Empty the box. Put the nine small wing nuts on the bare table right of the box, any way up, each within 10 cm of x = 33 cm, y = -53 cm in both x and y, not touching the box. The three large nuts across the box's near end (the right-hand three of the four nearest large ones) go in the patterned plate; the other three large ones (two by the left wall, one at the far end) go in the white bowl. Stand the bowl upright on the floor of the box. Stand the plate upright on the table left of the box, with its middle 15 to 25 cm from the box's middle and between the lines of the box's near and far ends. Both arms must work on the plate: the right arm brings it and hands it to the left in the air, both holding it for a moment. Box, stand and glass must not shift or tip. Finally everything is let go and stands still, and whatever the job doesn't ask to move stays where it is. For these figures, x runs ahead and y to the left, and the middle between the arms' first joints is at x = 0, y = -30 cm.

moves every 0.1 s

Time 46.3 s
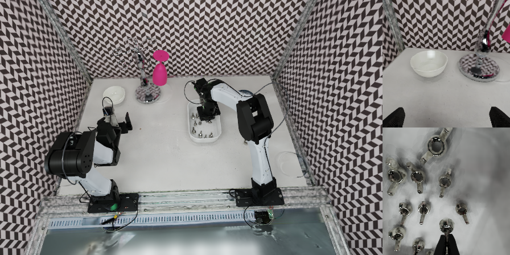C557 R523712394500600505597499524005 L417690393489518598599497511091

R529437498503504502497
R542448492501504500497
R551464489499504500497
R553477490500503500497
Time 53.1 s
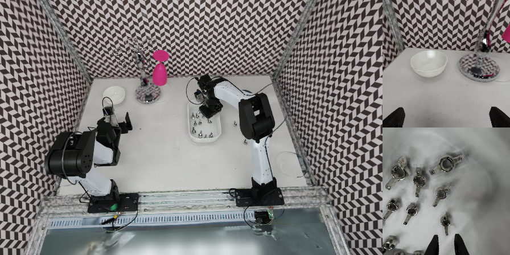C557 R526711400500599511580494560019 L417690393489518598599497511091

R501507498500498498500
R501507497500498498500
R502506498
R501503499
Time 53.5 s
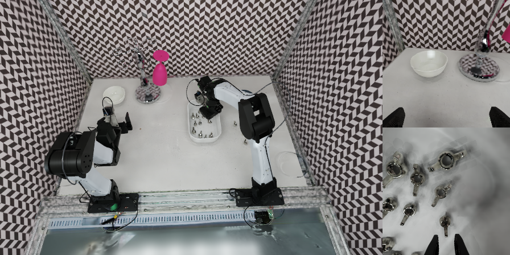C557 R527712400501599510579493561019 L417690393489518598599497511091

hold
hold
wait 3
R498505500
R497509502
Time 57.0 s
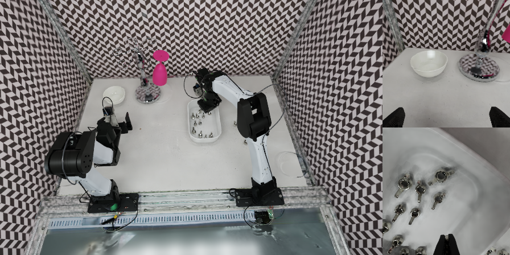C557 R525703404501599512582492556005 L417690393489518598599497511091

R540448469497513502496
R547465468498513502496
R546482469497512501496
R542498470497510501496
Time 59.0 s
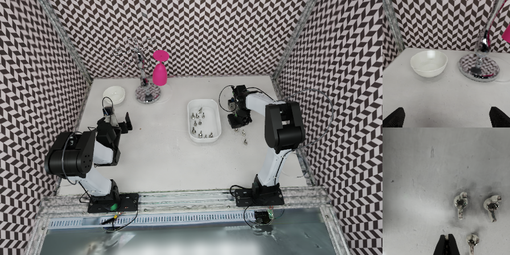C557 R559715387499600508596499527005 L417690393489518598599497511091

R506513496
R506511496
R505508497
R504505497
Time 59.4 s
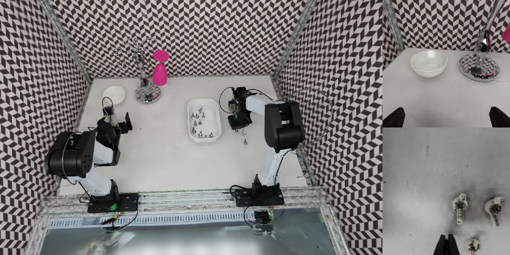C557 R560717386499600508596499527005 L417690393489518598599497511091

R503504497
R503504496
R504504495
R503503496
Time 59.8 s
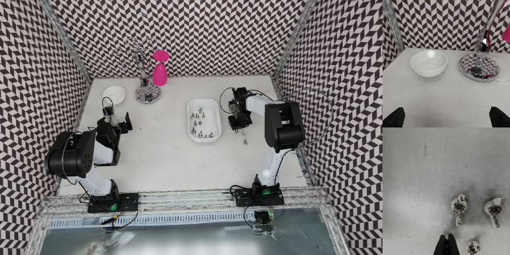C557 R561718386499600508597499526005 L417690393489518598599497511091

R502501498499502501514
R500499500500501501509
R499499500500501501506
hold
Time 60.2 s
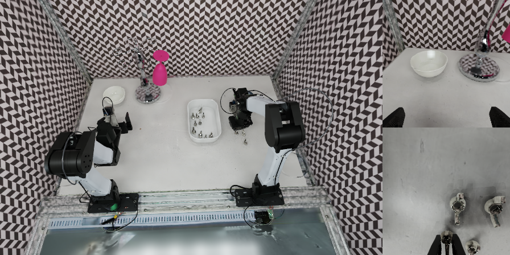C557 R561718386498600507597500525014 L417690393489518598599497511091

hold
hold
hold
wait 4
R496483502500501500500
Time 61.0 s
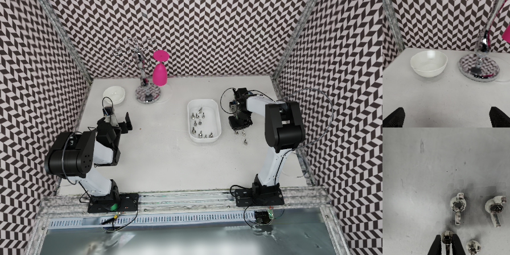C557 R561718386498600507597500525014 L417690393489518598599497511091

R490466504500502500500
R480450510501505500500
R471442514501507500500
R464453513500508499500
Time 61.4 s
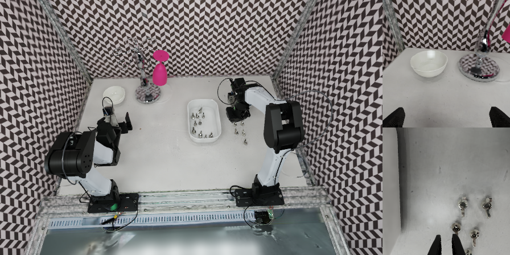C557 R556707391497599510598501521014 L417690393489518598599497511091

R464468511498509499500
R469485507495509498500
R471499509493509497506
R470503513494509496506
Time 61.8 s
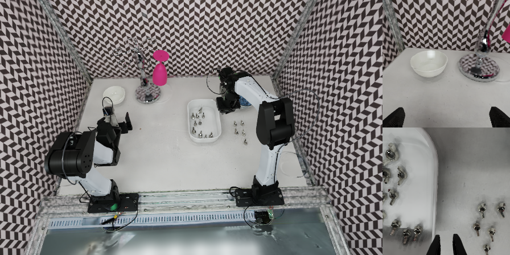C557 R542698398496599511599503513017 L417690393489518598599497511091

R469502516496509496500
R468503517497509497500
R468505517497509497500
R470506517497508497500
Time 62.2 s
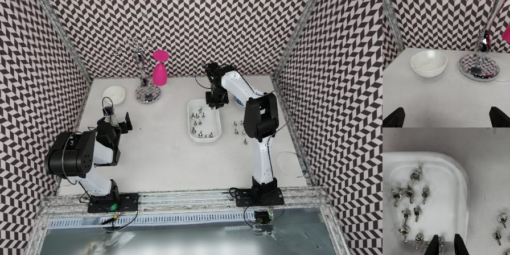C557 R530698405496599510600503506019 L417690393489518598599497511091

R473515515497508496500
R478521511497508496500
R484524508497507496500
R487521507498506496500
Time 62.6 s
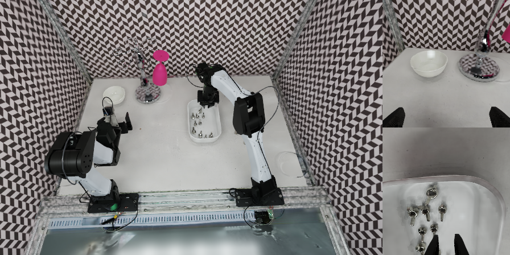C557 R522704410498600508600503498019 L417690393489518598599497511091

R492518505499504496500
R496516503500503497500
R498515501500501497500
R498515502500501497500
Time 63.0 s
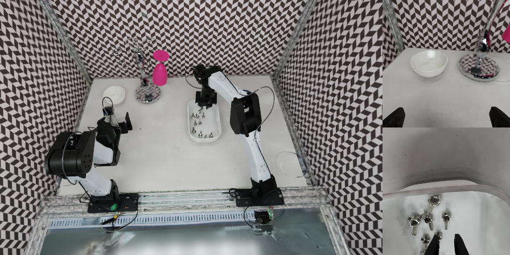C557 R520707411498600507600502495019 L417690393489518598599497511091

R499517501500500497500
R499519501500500497500
R499519501500500496500
R499518502500500497500
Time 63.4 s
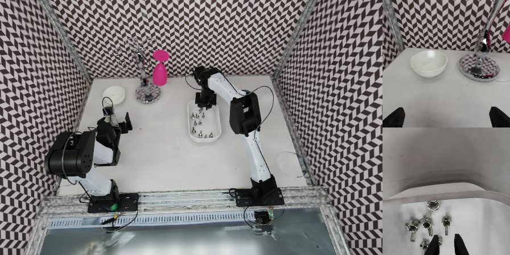C557 R520710411498600507600502494019 L417690393489518598599497511091

R499515501500500497500
R499513500500500497500
R499511499500499497500
R499510499500499497500
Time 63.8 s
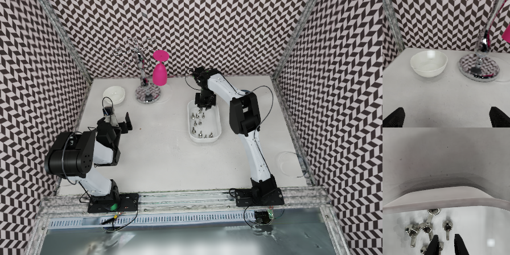C557 R520711412498600508600502493019 L417690393489518598599497511091

R500510498499499496500
R500509499499499496500
R499508499499499497500
R499504499
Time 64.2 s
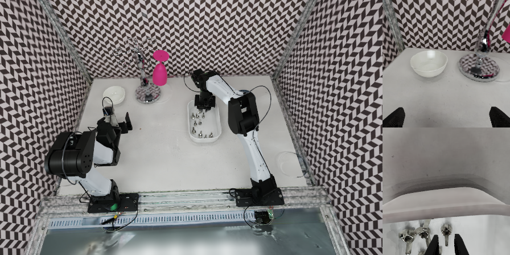C557 R520714411501600507600500494019 L417690393489518598599497511091

hold
R500496502
R500496502
R500496501
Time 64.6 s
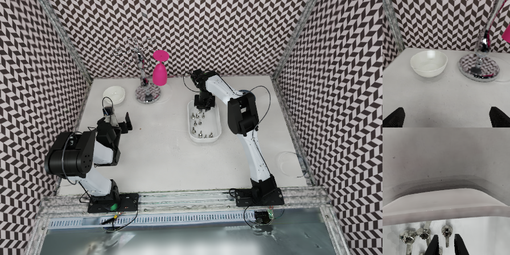C557 R520714412501600508600499494019 L417690393489518598599497511091

R500498499
R501499498
hold
R501504498
R501508498
R500510497
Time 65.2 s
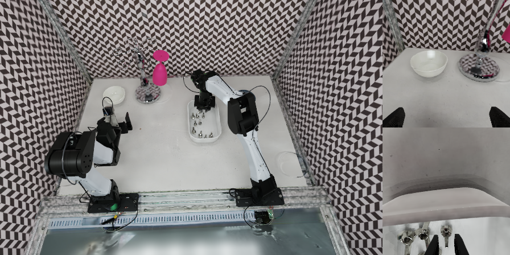C557 R520715411502600506600499494019 L417690393489518598599497511091

R500510498
R498508500
R498508501
R497507502
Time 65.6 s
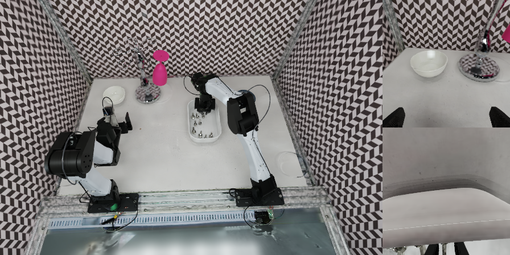C557 R521718410502600505600498494019 L417690393489518598599497511091

R497506501
R497503502
R497501501
R498499501
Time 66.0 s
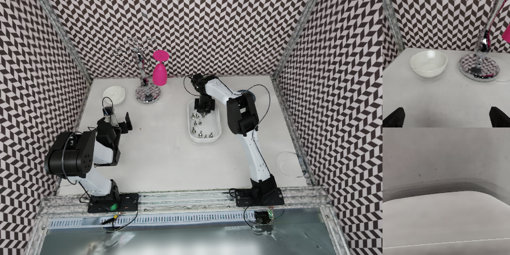C557 R520719410502600506600498494019 L417690393489518598599497511091

hold
hold
hold
R498499500502500501481
R498497501502500501481
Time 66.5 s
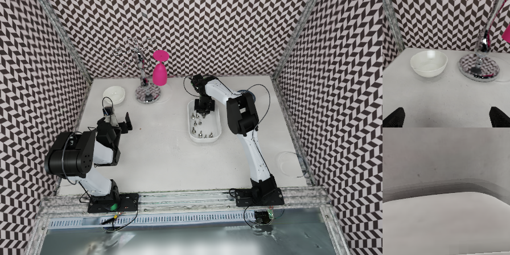C557 R520720410502600507600499494010 L417690393489518598599497511091

R499496501501500501488
R499497500500500501495
R499497500500500501495
R499497500500500501495
R499497500
R499497500
R499497500
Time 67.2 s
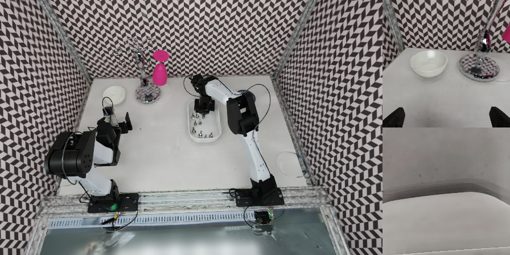C557 R520720410501600507600499494007 L417690393489518598599497511091

R500497500
R500497500
R500497501
R500497501
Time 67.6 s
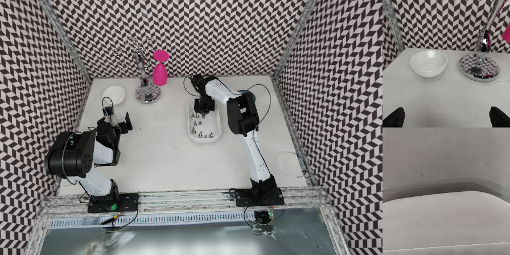C557 R520720410501600507600500494007 L417690393489518598599497511091

R501498501
hold
R500498501
R500498501
R500499501
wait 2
